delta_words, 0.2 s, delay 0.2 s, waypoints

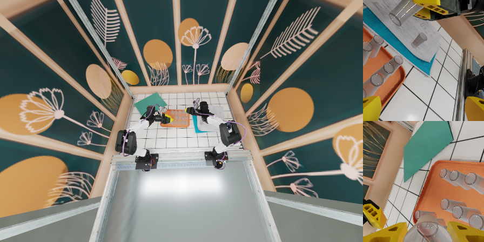R 38 772 550, -83 34 45, 51 78 36, 31. L -109 766 460, 93 32 16, 34 -63 -70, 69. Camera 946, -2 87 49, 100 2 0

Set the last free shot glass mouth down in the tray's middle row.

R right 3 up 58 near 70 tipaway 4 tipleft 23 close 13 L right 32 up 58 near 18 tipnear 1 ccw 7 tipright 22 open 2
